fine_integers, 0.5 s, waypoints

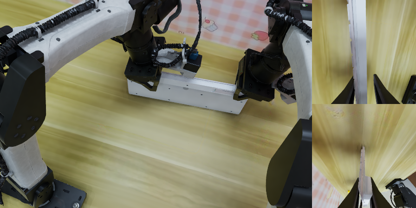R 352 -109 105, -17 21 -96, -98 -17 14, 20. L 312 77 105, -11 -27 -96, -98 -14 15, 36. Camera 39 -33 764, 31 12 -94, 36 -93 0
35215,-10904,10539,-23310,19921,4201,1968,31203,7687,10460,21801,-18471,1393,3597

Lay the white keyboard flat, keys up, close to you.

35387,-10832,10567,-23247,19976,4152,0,31713,8396,10441,22256,-18411,1390,0
